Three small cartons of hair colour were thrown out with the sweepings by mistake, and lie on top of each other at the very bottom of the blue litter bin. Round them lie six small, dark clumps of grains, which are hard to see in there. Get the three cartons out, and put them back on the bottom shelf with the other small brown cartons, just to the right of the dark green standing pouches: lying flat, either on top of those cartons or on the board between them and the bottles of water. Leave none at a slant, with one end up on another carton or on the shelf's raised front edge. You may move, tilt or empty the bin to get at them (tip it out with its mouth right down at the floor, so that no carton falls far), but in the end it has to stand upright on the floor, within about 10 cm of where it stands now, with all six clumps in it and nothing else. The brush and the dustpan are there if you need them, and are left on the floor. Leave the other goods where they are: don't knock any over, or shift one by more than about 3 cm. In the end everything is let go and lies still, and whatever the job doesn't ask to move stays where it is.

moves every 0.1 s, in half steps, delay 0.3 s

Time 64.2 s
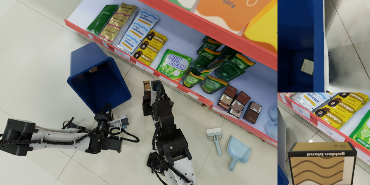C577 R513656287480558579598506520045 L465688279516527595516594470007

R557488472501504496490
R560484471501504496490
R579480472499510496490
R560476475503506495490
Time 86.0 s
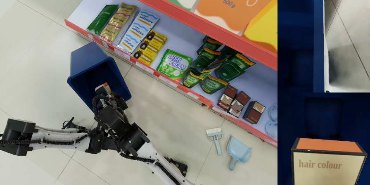C577 R469657285456549576586498551047 L465688279516527595516594470007

R577496487495514505490
R579492486496512507490
R596492488496516507490
R579492486498512507490
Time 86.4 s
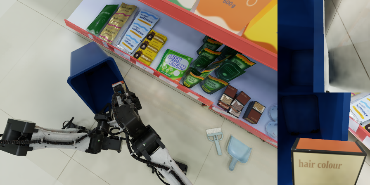C577 R483656287465552578591498541047 L465688279516527595516594470007

R574494482497512505490
R576498481495510504490
R592498481495514504490
R573496480499510502490
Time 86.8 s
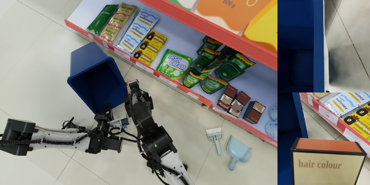C577 R496655288472554579594501533047 L465688279516527595516594470007

R568494475499510502490
R570496474499510502490
R587496476497514503490
R566492477499510502490
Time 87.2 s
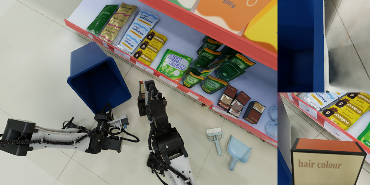C577 R509656287478557579597503524047 L465688279516527595516594470007

R561490473501508502490
R565488472501510502490
R581480471501514502490
R562478477504510501490
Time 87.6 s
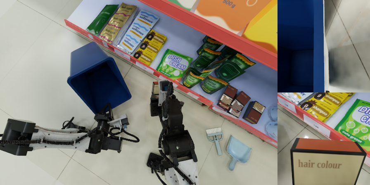C577 R522658286486562577599504515047 L465688279516527595516594470007

R556474476504508501490 L496492501498500499495
R560470475504510501490 L495486504497498497495
R578468474504514501490 L493480506495498497495
R559468480506510500490 L493484506
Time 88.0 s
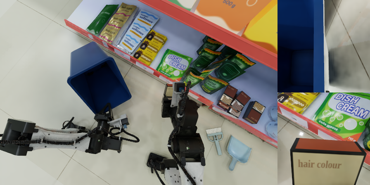C577 R535660284493567574600506505047 L465687279516527595516594470007

R552476479504508499490 L487472512491496498495
R556482478502508499490 L478460518487494497495
R573484478500514500490 L471448523482492497495
R557484482501510498490 L476462517485498506495
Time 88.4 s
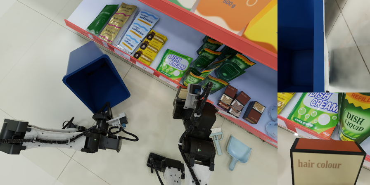C577 R547658281500568573600506494047 L464684280516527595523592470007

R551486482499508498490 L472466518484500511495
R556486478499508498490 L465462524482500511495
R574486475499514498490 L459450532478498504495
R555486481501510498490 L473454524483502505495
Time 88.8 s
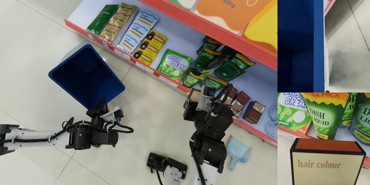C577 R559659278507571570599506484047 L460676284513532594538586466007

R551488482501508498490 L479456522484506502495
R556486478499508498490 L482458524482510501495
R574486473499514496490 L475450530478508489495
R555486481501510496490 L488448524486512487495
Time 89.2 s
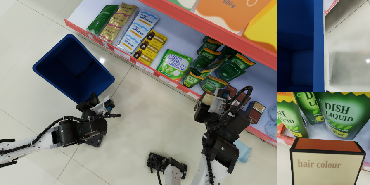C577 R571660275513574566597506475046 L450669289505539592544582463007

R550488478501508496490 L499442525489518482495
R556488476499508496490 L504442528488522480495
R573488470499512496490 L496434537487520475495
R554488477499508496490 L509440533494522479495
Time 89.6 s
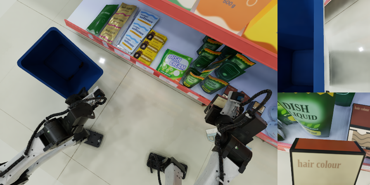C577 R582661272518577562594505466046 L440665293496550587552575459007

R551490475499508498490 L516440537496530476495
R555488474499508496490 L518438541497532474495
R572490468499512496490 L501428549497526466495
R553490475499508496490 L514440542503530472495
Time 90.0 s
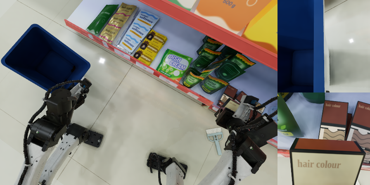C577 R594662268523579557591504458046 L430661297490560580561567457007

R550492478497508497490 L514442542505532472495
R552490477498506499490 L505442542503530472495
R567492473495510497490 L491438548500526469495
R551494475496508499490 L500444546505526474495
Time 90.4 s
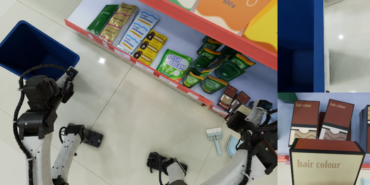C577 R605663263527581552587503451046 L421656301492567574571555457007

R544500486490504503490 L495448543508526475495
R545502492485502504490 L486456539504524476495
R558508492481504507490 L471452543501518473495
R542510486483504507490 L482456540504520478495
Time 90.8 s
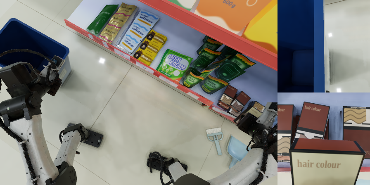C577 R616664261527583548585503447046 L413652306497573568580543457007

R539518489478504510490 L479462537506518478495
R538518494474502511490 L473466537506516478495
R544518500472500512490 L465468539504514478495
R523518494477500513490 L480472534510516483495
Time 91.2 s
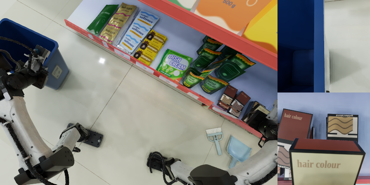C577 R625667262524588541584502446046 L404649310503579562586530458007

R506520492477500515490 L495482528511518487495
R499514496478500512490 L506486523513518488495
R501514504480500512490 L507490525513516486495
R497516503480500512490 L507492525512516484495
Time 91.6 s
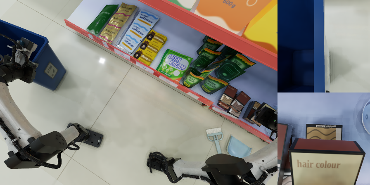C577 R634671264519593532584501445046 L396647313506581558589523460007

R492516500482500511490 L507494525512514484495
R488510495486500510490 L511494524512514484495
R486506495488502508490 L514496521512514484495
R489506497488502508490 L516498520512514484495
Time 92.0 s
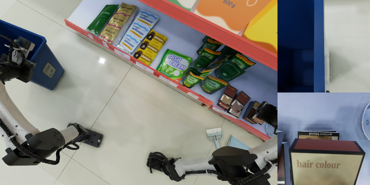C577 R638674266516595525584501446046 L394647314506581558588523459007

R490508501488502508490 L514502521512514482495
R490510503488502508490 L515502523512514482495
R485508498490502507490 L517502522510514483495
R482504495491502507490 L517502522510514485495
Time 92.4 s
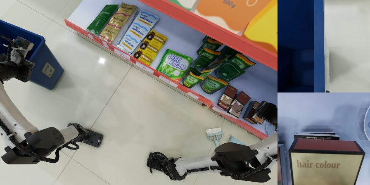C577 R639675267514597522584500446046 L393647314506581558589522459007

R481500493493502506490 L518502522510514485495
R484500494495504505490 L518502522510514485495
R484500494495504505490 L518502522510514485495
R484500494495504504490 L518502522510514485495
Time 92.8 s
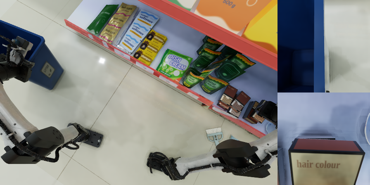C577 R639676268513597520585500447046 L393647314506581558589522459007

R486500495495502504490 L520502521510514485495
R488500495 L523500516508512485495
R490500494 L525500514508512485495
R495498495 L525500514508510485495
